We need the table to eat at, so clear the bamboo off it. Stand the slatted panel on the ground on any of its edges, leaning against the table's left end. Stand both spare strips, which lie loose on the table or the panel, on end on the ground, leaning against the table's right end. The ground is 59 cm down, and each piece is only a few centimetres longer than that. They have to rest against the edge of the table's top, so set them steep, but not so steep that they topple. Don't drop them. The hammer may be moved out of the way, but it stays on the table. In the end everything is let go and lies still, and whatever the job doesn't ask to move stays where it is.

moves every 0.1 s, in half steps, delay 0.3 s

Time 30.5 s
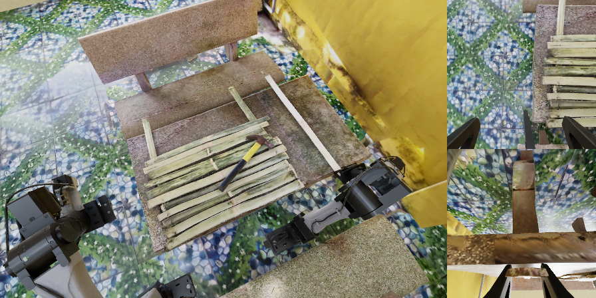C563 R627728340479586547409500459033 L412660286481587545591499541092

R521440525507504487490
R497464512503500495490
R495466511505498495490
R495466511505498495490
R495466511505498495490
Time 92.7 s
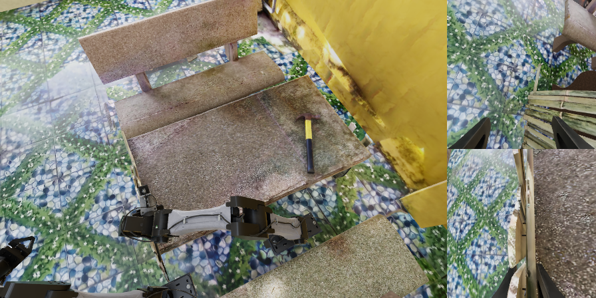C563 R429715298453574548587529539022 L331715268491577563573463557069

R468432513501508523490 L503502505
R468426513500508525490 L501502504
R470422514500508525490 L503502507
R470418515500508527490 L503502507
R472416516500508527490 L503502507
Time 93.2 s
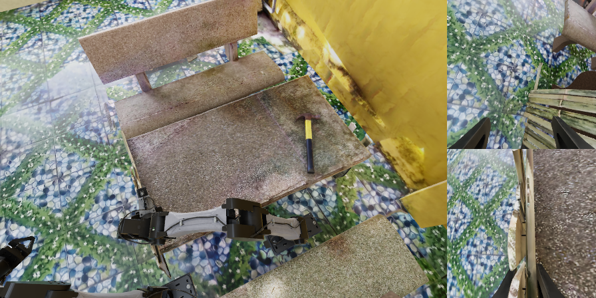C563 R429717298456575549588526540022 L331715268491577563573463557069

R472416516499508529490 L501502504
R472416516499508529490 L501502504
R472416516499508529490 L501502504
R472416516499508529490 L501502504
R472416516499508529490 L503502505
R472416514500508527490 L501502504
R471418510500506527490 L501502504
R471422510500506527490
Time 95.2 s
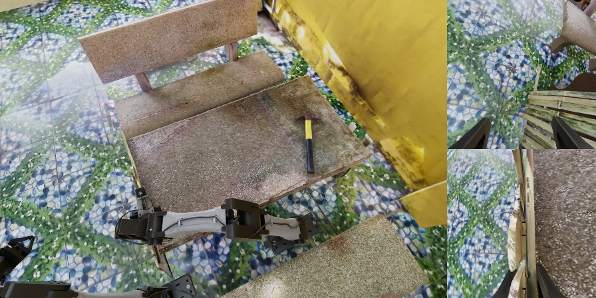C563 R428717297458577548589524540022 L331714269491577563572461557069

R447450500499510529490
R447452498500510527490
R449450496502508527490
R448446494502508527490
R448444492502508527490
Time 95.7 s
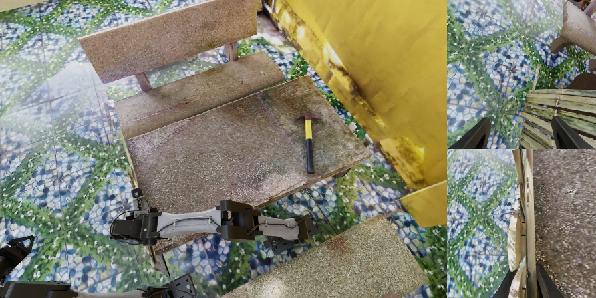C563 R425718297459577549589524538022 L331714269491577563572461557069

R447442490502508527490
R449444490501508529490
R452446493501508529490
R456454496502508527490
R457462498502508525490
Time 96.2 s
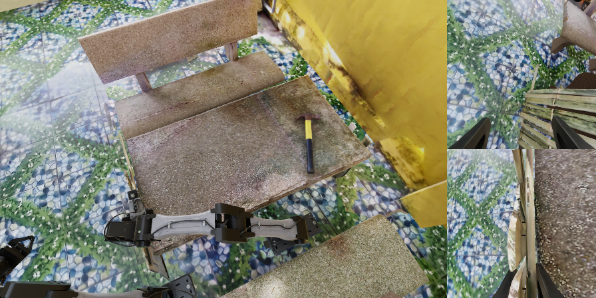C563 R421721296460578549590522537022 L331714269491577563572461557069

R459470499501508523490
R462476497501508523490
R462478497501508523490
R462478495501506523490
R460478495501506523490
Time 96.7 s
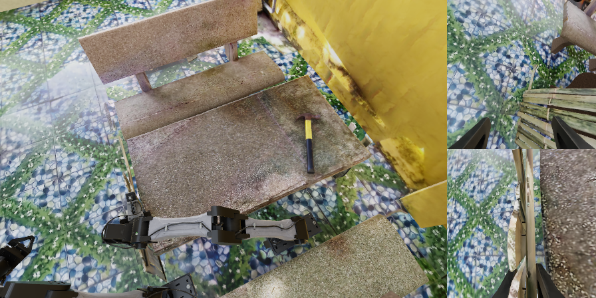C563 R418725295461578548590523536022 L331714269491577563572461557069

R460474495500506525490
R460472495500504527490
R460472495500504527490
R460478495500504527490
R462490497500504527490
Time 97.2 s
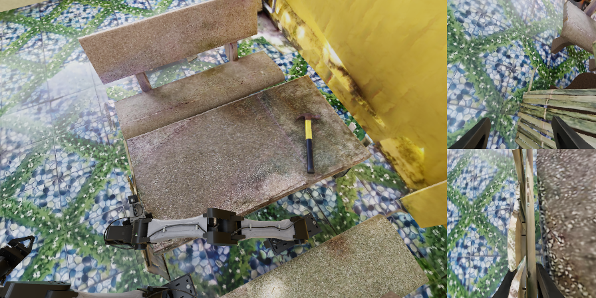C563 R418734295464580548592519535022 L331714269491577563572461557069

R464502496500504525490
R468510497501504521490
R472520496500504518490
R473528494498504518490
R473534494498504518490
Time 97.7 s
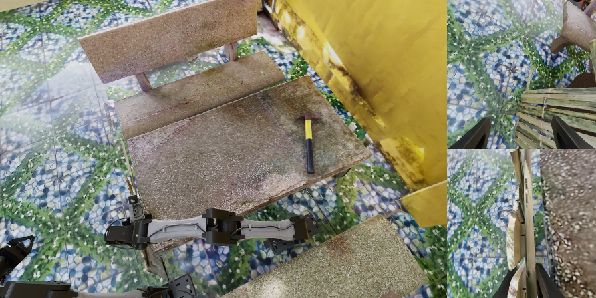C563 R417735295462579549591522535022 L331714269491577563572461557069

R473534492496502516490
R476540490494502515490
R476546490494502515490
R476552490494502515490
R476552490494504515490
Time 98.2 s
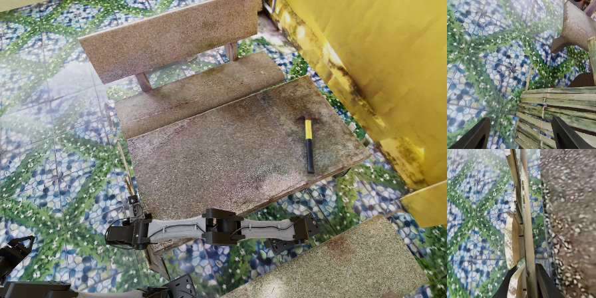C563 R416735296462578550591522535022 L331714269491577563572461557069

R478554491494504515490
R478558491494504515490
R478558491494504515490
R478558491494504515490
R478558491494504515490
R478558491494504515490
R478558489492504515490
R480558491492506515490
R480558491492506515490
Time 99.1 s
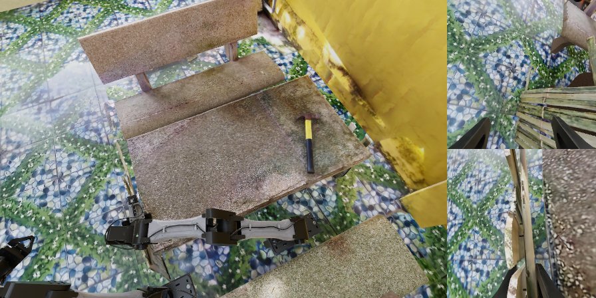C563 R416735296461577550591522536022 L331714269491577563572461557069

R480558491492506515490
R480558491492504515490
R480558491492504515490
R478556491494504515490
R478556491492506515490
R478556491492506515490
R484554490493504511490
R490552491494504509490
R502548492496504501490
R516546493497504493490
R528542494499504485490
R542538496501504478490
R546536496502502474490
R548534495504500472490
R545534494504496472490
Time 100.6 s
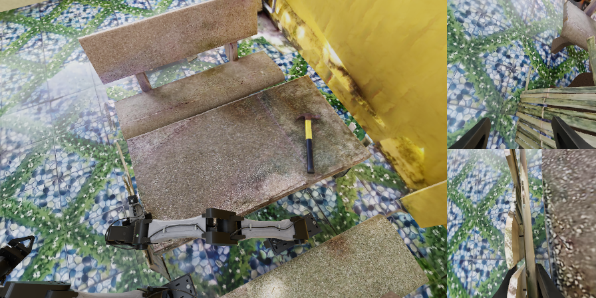C563 R416735296461577550591522535022 L331714269491577563572461557069

R543532494504494472490
R543532494504494472520
R543532494504494472520
R543534494504494472517
R544538490503492470500
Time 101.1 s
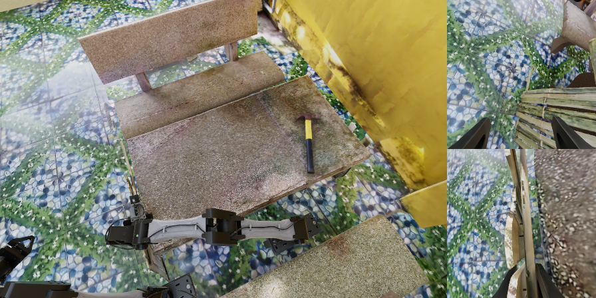C563 R417735296463578551592522532023 L331714269491577563572461557069

R542540487501492471500
R542540487501492471500
R544534488501492469500
R544526490501492469500
R547504493501492469500
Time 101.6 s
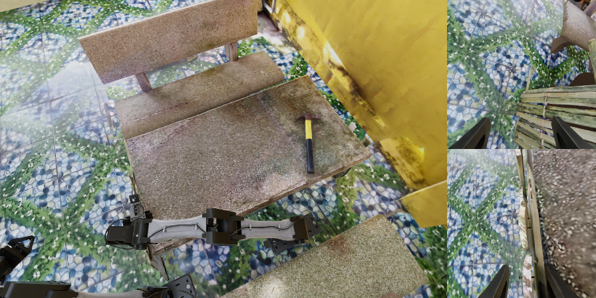C563 R417733297463576553592523532040 L331714269491577563572461557069

R550490495501492469500
R556476497501490467500
R558456499500490465500
R557432503501490469507
R556418507500492473507
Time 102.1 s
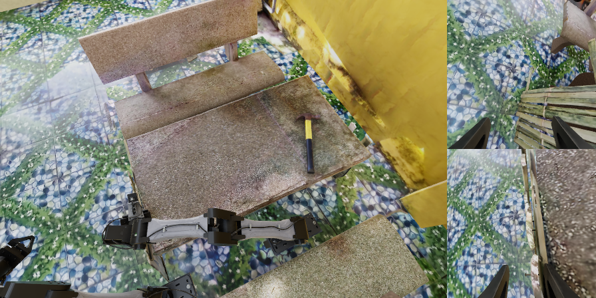C563 R417730297463576553592523531040 L331714269491577563572461557069

R583440513500492465513
R608452519501490459510
R627456526500490457509
R630450535501490461500
R603466533499490469500
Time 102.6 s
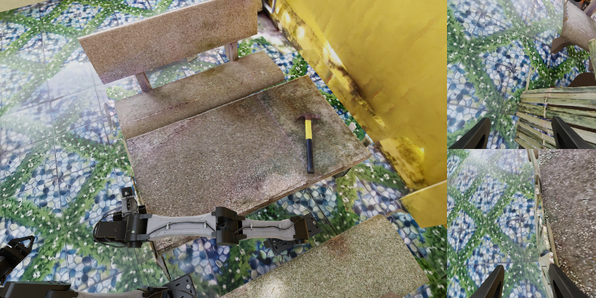C563 R418711297460575553591527531054 L331714269491577563572461557069

R585494524499490469500
R563530511498488465500
R551554502499488463500
R548560499499488463500
R548560499497488462500
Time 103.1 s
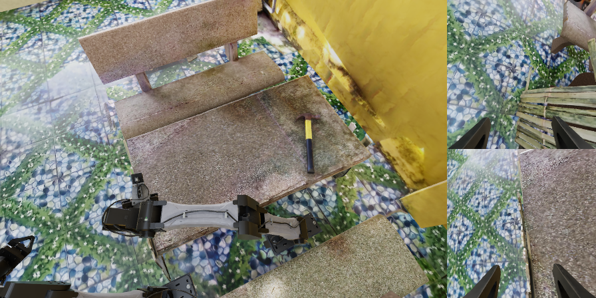C563 R431693303461574554592526531060 L331714269491577563572461557069

R548556499497488462500
R548554499498490465500
R548554499496490464500
R548554499496490464500
R548554499496490464500
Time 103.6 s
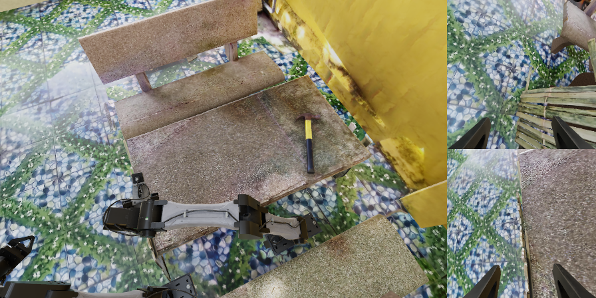C563 R432694303461575554592525531060 L331714269491577563572461557069

R548554499498490465500
R548554499496490464500
R546548498498490467500
R543542500497492469500
R543542500497492469500
R543542500497492469500
R543540500497492469500
R543540502499492469500
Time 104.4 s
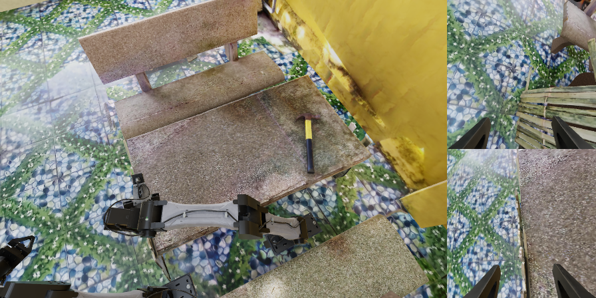C563 R432695303462576553592523533060 L331714269491577563572461557069

R543540502499494469500
R543540502499494469500
R543540502499494469500
R543540502499494471500
R543540502499494469500
R543540502499494469500
R543540502499494471500
R543540502499494471500
R543542502499494469500
R543540502499494469500
R543540502499494471500
R543540502499494471500
R543540502499494471500
R543540502499494469500
R543540502499494469500
R541538501499494471500
R537536500498494475500
R537536500498494475500
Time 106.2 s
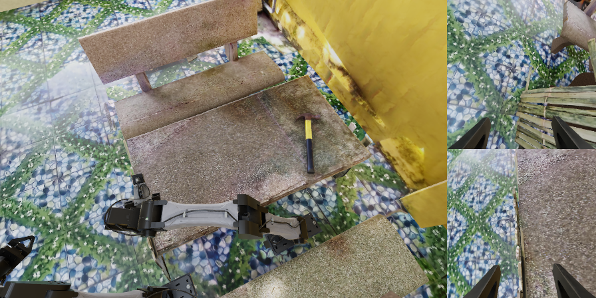C563 R433696303464576553592520534060 L331714269491577563572461557069

done
